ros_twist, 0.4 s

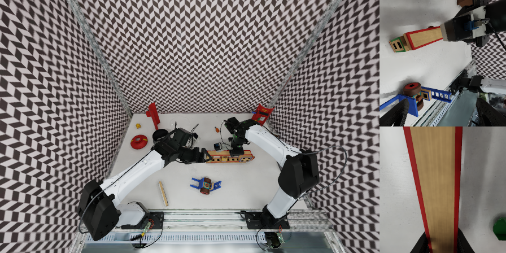R 313 -174 107, 0 0 -100, 100 1 0, 31. L 236 5 194, 6 -78 -63, -23 -62 75, 85. Camera -44 66 797, 63 1 -78, 0 -100 -1

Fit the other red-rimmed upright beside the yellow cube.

right_twist: {linear: {x: -0.001, y: 0.002, z: -0.010}, angular: {x: 0.00, y: 0.04, z: 0.00}}
right_gripper: {position: 0.000}
left_twist: {linear: {x: -0.001, y: 0.000, z: 0.001}, angular: {x: 0.00, y: 0.00, z: 0.00}}
left_gripper: {position: 0.085}
